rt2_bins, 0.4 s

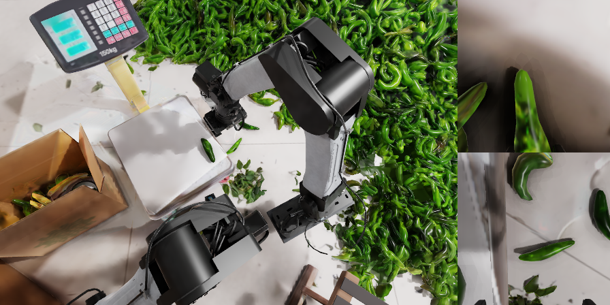R 330 -170 156, 16 0 -99, 13 -99 2, 62. L 82 -31 14, 34 0 -94, -5 -100 -2, 25. Camera -1 -19 830, 34 -17 -93, -46 -89 -1

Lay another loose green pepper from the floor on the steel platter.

0 134 105 120 129 128 147 87 128 128 138 128 128 123 220
